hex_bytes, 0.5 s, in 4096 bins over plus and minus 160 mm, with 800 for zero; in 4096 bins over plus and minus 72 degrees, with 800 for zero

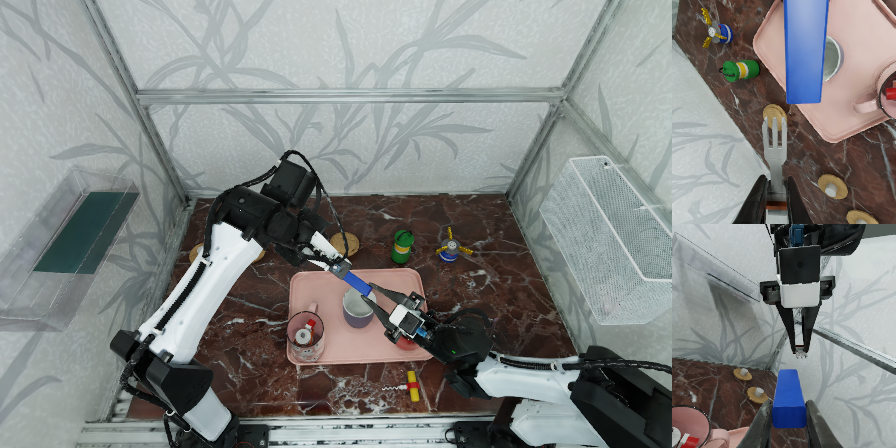R 68 617 335, -81 -28 51, 58 -46 67, 22. L -32 581 423, 40 85 34, -58 52 -62, 14. Camera 889, 0 77 64, 100 0 0

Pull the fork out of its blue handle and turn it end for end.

7FF7FD7FD80A800803FFF8017FF7FC80580180AFFF
